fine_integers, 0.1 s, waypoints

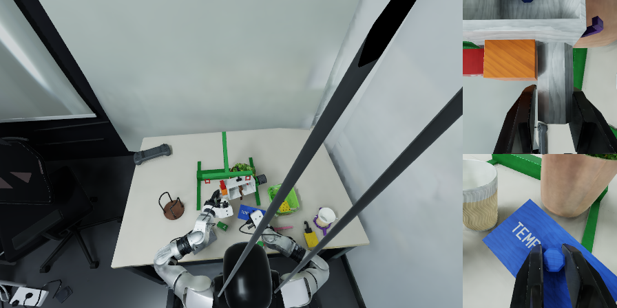R 329 -67 77, 86 34 -38, 43 -89 18, 16. L 381 78 190, 90 -32 -29, -33 -10 -94, 24. Camera -59 41 1023, 62 -3 -78, -6 -100 -1
32897,-6707,7727,-24316,-7115,-16865,1594,38141,7845,18966,-14059,16088,-13885,2397

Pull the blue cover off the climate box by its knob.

33142,-5919,5927,-26508,-5240,-13945,0,38117,7903,18992,-14076,16066,-13848,0
